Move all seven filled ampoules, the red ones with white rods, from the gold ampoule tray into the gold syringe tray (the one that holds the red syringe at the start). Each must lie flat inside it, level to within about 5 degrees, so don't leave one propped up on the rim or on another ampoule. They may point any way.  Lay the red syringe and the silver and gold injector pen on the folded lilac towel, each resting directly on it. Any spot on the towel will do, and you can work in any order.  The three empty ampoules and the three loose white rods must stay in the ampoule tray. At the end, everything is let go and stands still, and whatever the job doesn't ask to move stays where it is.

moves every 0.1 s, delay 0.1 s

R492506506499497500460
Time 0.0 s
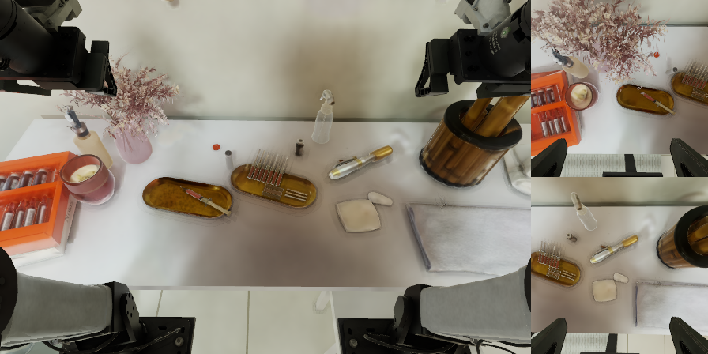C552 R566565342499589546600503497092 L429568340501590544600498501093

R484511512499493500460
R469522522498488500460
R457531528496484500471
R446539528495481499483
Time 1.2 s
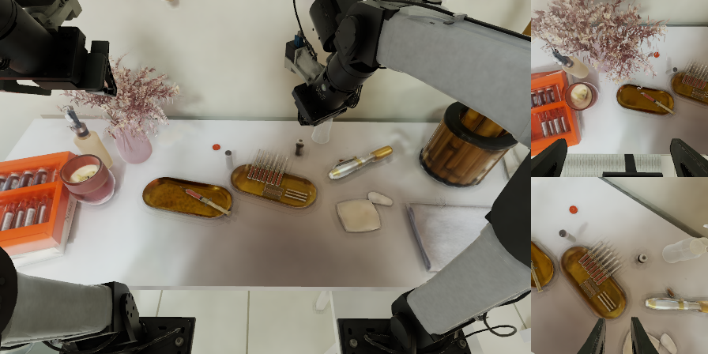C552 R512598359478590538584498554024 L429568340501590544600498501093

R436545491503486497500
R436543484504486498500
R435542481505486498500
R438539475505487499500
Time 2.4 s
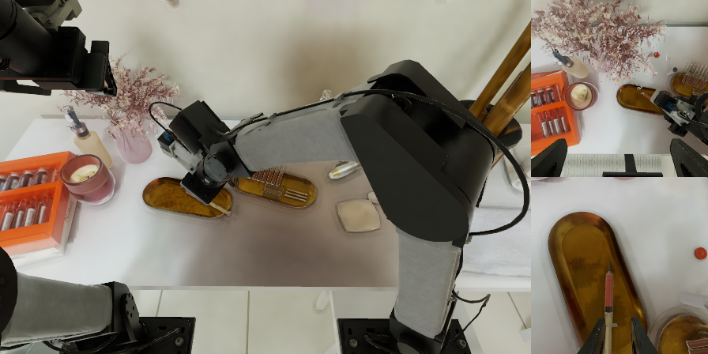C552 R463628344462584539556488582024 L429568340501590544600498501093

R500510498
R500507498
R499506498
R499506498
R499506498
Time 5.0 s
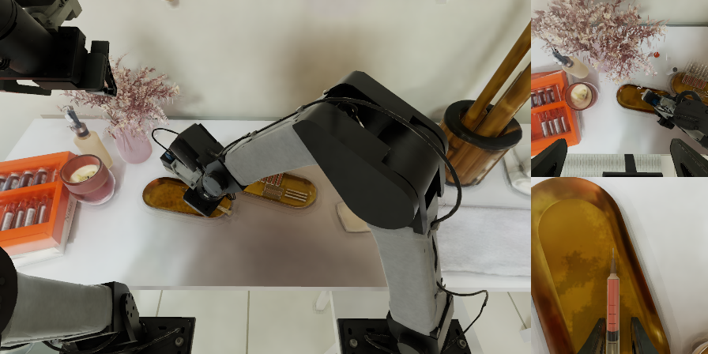C552 R462640344465586538554486583024 L429568340501590544600498501093

R498500498
R498500498
R498500498
hold
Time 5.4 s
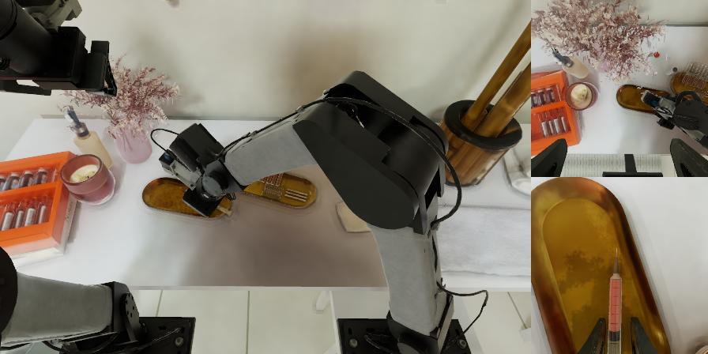C552 R462640343464586536553487584024 L429568340501590544600498501093

hold
hold
hold
hold
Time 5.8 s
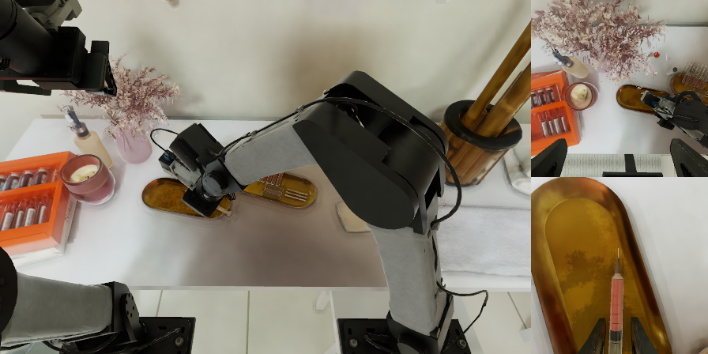C552 R461640343463586536552487584024 L429568340501590544600498501093

R500500502500501500476
R500500502500501500476
R500499502501501500491
R500499502501500500491
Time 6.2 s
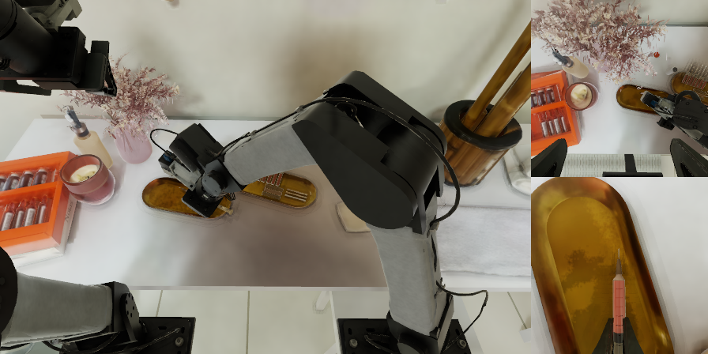C552 R461640343464586535552488584009 L429568340501590544600498501093

R500499502501500500491
R498488503502500502491
R496477505504501505491
R494465506506501507491
R493453507507500509491
R504443517508507511491
R516439526508513511491
R539447535505523509491
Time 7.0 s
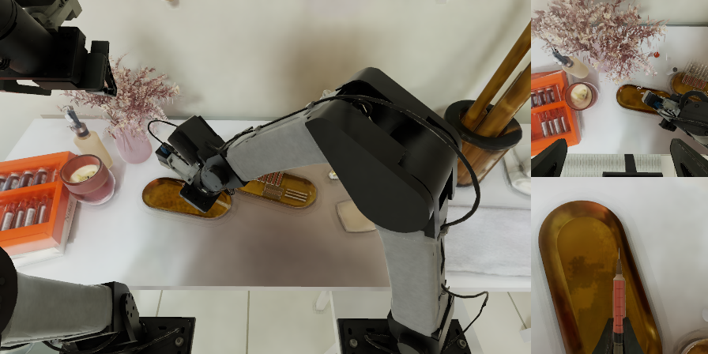C552 R461633344460583538553487584009 L429568340501590544600498501093

R561458544502531506491
R576469544500537505491
R582476539499539504491
R584482530498540503491
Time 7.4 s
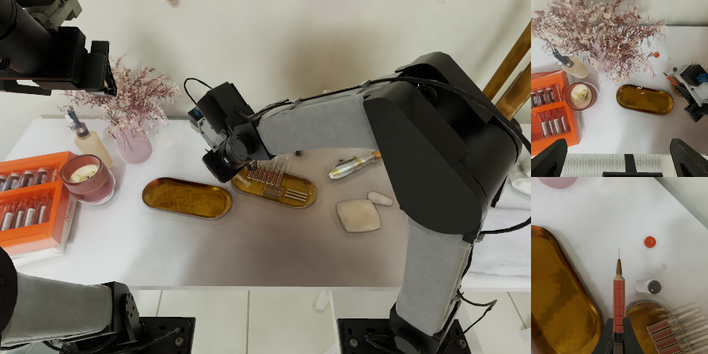C552 R480623358471582550578490562009 L429568340501590544600498501093

R585484524499540503491
R587488517499541502491
R589491511498541501491
R590495504498541500491
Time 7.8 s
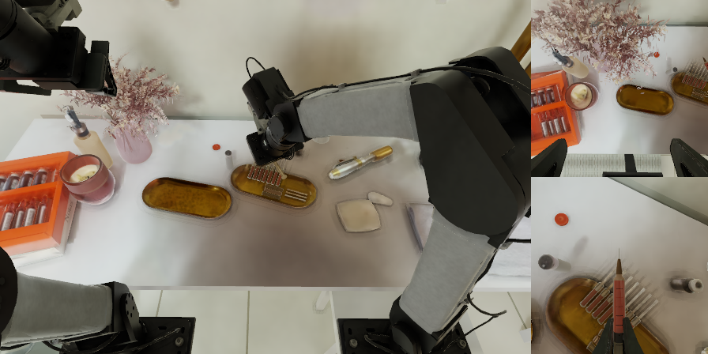C552 R506623365493586551596491527009 L429568340501590544600498501093

R589497498498541500491
R588499491499541499491
R587500486499542499491
R586500480499542498491
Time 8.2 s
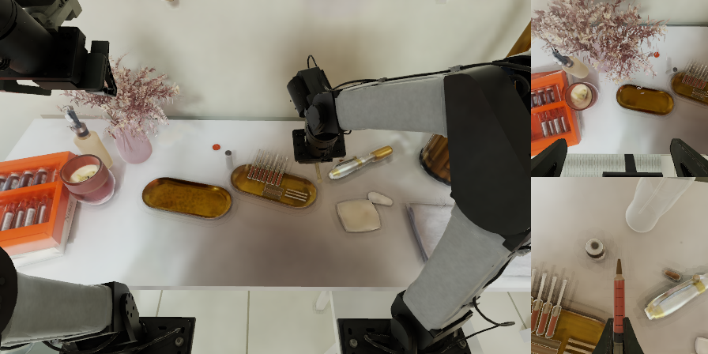C552 R533626364515590542599489488009 L429568340501590544600498501093

R585500476500543497491
R584499472502543496491
R583499469502544495491
R583497467504545494491
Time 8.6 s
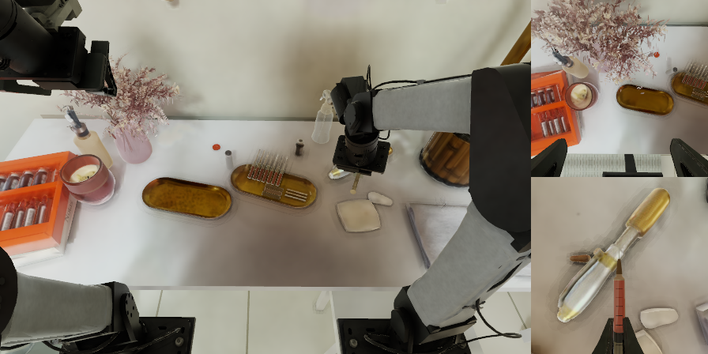C552 R559630357533591525584484449009 L429568340501590544600498501093

R582496466506546493491
R582493465509547491491
R583490464512548490491
R581488465514547488491
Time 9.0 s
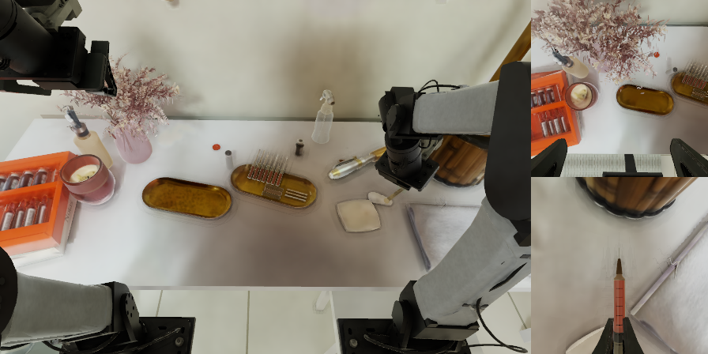C552 R586632348546589508550482416009 L429568340501590544600498501093

R578488467515546487491
R568489471514540487491
R560494472511535488491
R541503478505525491491
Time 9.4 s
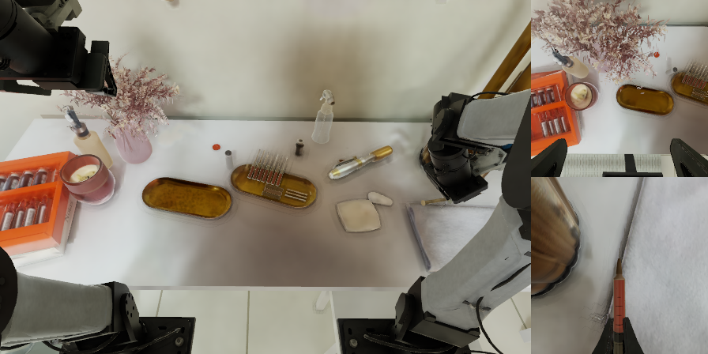C552 R609630340555583498509492401009 L429568340501590544600498501093

R527510483500517494491
R515510489498510496491
R511508493497506496491
R509504495498505496491
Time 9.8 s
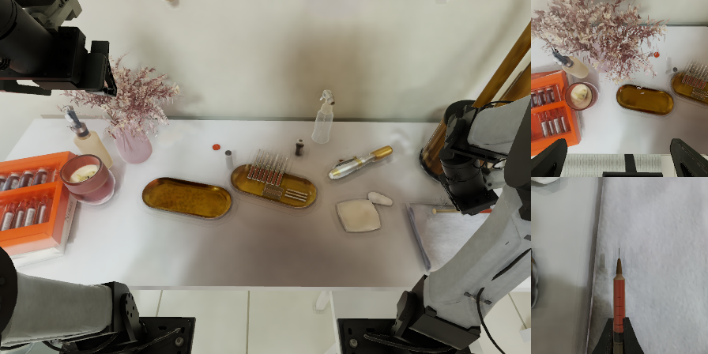C552 R613636335554583488498487401009 L429568340501590544600498501093

R509502496499504496491
R509497497500504495491
R509495498501503495491
R508495498501503496491
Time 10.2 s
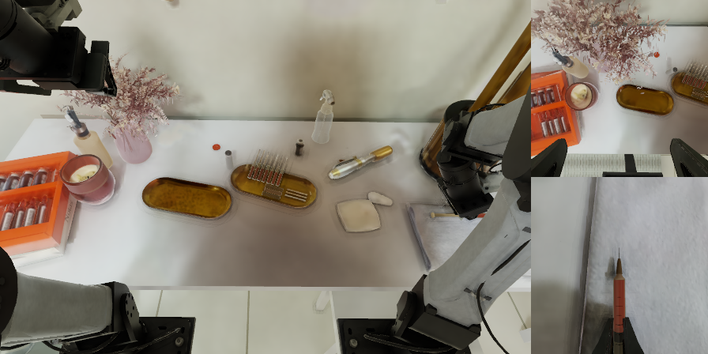C552 R613638335554583486497485401009 L429568340501590544600498501093

R508495498501503496491
R508495498501503496491
R507495498501503496491
R507495498501503496491
R505496498501502497491
